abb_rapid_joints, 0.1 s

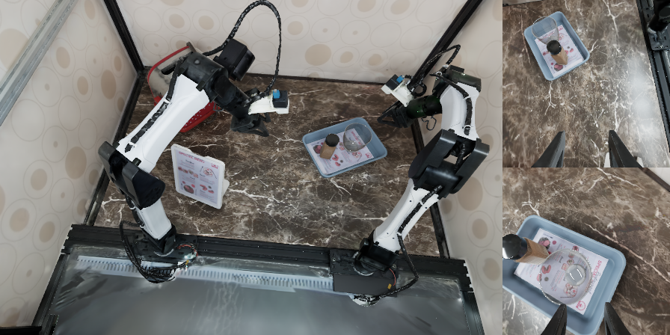R joints -20 121 114 -77 -37 -68, 437 -354 174, 29 54 -79, 79 -60 -12, 35. L joints -34 99 112 -78 31 56, 267 27 301, 3 -64 -77, -99 7 -10, 37. Camera -169 32 897, 46 3 -89, 9 -100 1
T_ROB_R: MoveAbsJ [-20.0,120.7,114.1,-76.7,-36.9,-68.2], vmax, fine, tool0;
T_ROB_R: g_MoveTo 34.7;
T_ROB_L: MoveAbsJ [-34.0,99.4,112.0,-77.8,31.0,55.9], vmax, fine, tool0;
T_ROB_L: g_MoveTo 37.1;

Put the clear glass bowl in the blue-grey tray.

T_ROB_R: MoveAbsJ [-20.0,121.0,114.1,-76.9,-37.0,-68.2], vmax, fine, tool0;
T_ROB_R: g_MoveTo 35.9;
T_ROB_L: g_MoveTo 37.9;
